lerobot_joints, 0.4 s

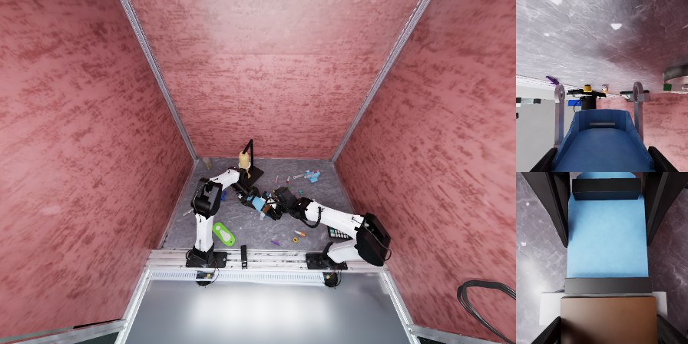R joints 48 82 52 -22 -7 -10, 235 -16 121, 31 53 -79, 87 -50 1, 67. L joints -21 118 87 -71 54 -74, 276 54 108, -41 -71 -58, 86 -50 0, 68. Camera -130 52 873, 64 0 -77, 1 -100 1
{"right_j1.pos": 48.0, "right_j2.pos": 82.0, "right_j3.pos": 51.6, "right_j4.pos": -21.9, "right_j5.pos": -7.4, "right_j6.pos": -9.6, "right_grip.pos": 72, "left_j1.pos": -21.1, "left_j2.pos": 118.4, "left_j3.pos": 86.6, "left_j4.pos": -70.6, "left_j5.pos": 53.7, "left_j6.pos": -74.4, "left_grip.pos": 72}

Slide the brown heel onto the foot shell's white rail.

{"right_j1.pos": 48.2, "right_j2.pos": 81.7, "right_j3.pos": 53.4, "right_j4.pos": -20.0, "right_j5.pos": -6.4, "right_j6.pos": -9.9, "right_grip.pos": 28, "left_j1.pos": -21.4, "left_j2.pos": 117.6, "left_j3.pos": 85.6, "left_j4.pos": -69.5, "left_j5.pos": 53.7, "left_j6.pos": -75.5, "left_grip.pos": 29}
